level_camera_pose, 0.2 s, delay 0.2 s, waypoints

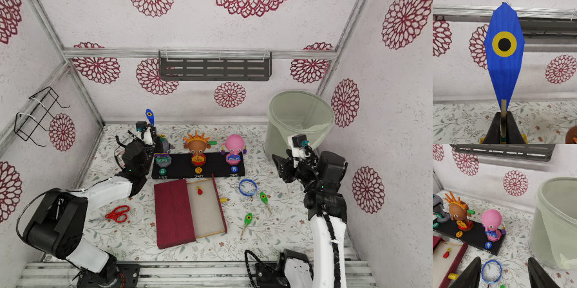R 223 577 434, -37 32 87, 92 -1 39, 52. L -244 628 592, 4 0 100, 100 0 -4, 5. Camera 887, 1 77 64, 100 -1 0
R556644358463532587592499539052 L439657398504500600600500496005

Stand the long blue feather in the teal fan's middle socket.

R556644358463532587592499540052 L439657398504500600600500496000
